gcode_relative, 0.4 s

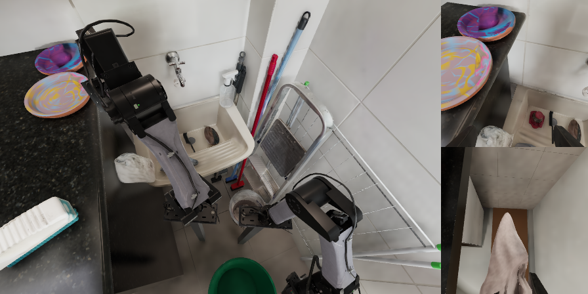R -271 -173 265, -42 64 -64, -84 -55 0, 22. L 183 314 707, 65 59 -49, 67 -74 0, 69. Camera -182 39 1055, 51 1 -86, 6 -100 2

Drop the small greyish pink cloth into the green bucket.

T1 G91 G1 X0.2 Y1.1 Z-0.3 A0.4 B-0.2 C0.0 S63.3
T2 G91 G1 X0.0 Y0.0 Z0.0 A0.0 B0.0 C0.0 S69.3
